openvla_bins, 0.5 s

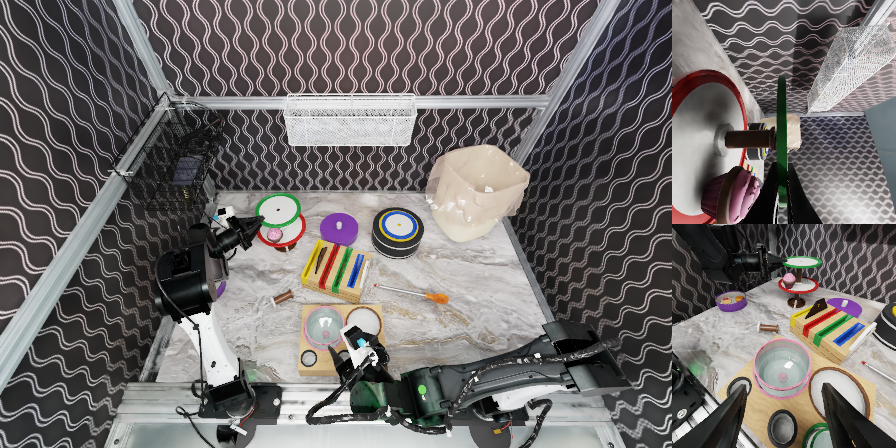R 19 269 686, -53 -37 76, 82 -45 35, 66. L -232 -12 923, 75 -52 41, -1 -63 -78, 6. Camera 870, -1 -63 -77

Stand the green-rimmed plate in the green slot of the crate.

128 128 128 128 128 128 185 147 120 101 127 129 127 0
